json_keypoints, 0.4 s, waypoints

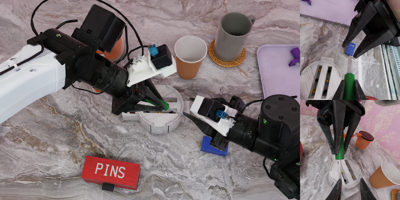R 256 -72 158, 54 78 -30, 83 -45 34, 30. L 264 2 169, -14 -76 -64, -96 -4 26, 16. Camera -5 1 723, 45 2 -89, 1 -100 -2
{"right": {"points": [191.0, -166.5, 194.2, 235.8, -61.3, 150.0, 277.0, -83.5, 166.9]}, "left": {"points": [281.3, 93.3, 245.7, 247.3, 1.6, 173.9, 281.6, 3.0, 164.6]}}

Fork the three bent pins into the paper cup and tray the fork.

{"right": {"points": [255.9, -191.4, 148.2, 247.0, -81.7, 88.1, 318.2, -95.0, 97.6]}, "left": {"points": [286.4, 87.6, 260.5, 260.1, 9.2, 173.0, 279.9, 7.7, 170.6]}}
